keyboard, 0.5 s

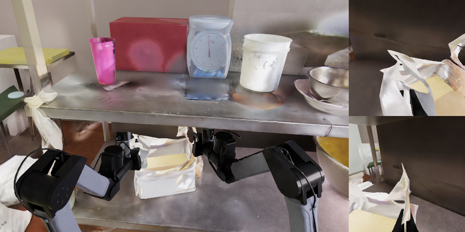R 88 533 863, -47 -3 88, 88 0 47, 2. L -139 574 812, 29 8 95, 94 -19 -27, 10. Camera 767, 1 46 89, 100 -2 0

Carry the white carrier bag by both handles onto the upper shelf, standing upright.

R> r15 s1 i1 j1 x2 L> d3 r28 s3 i5 e1 l2 x10
